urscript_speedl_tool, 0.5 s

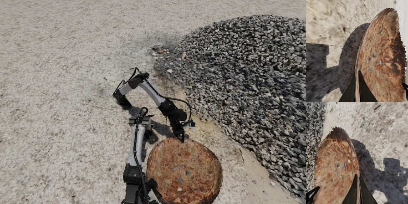R 32 955 232, 68 72 -14, -65 50 -57, 3. L 186 1008 567, 39 73 -57, 4 -63 -78, 4. Camera 1087, 0 75 66, 100 0 0

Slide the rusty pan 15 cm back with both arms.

speedl(in_tool([-0.017, 0.026, 0.017, -0.02, -0.01, 0.01]), a=5) # right
rq_move(255) # right
speedl(in_tool([-0.019, -0.017, 0.024, 0.02, -0.02, -0.01]), a=5) # left
rq_move(255) # left
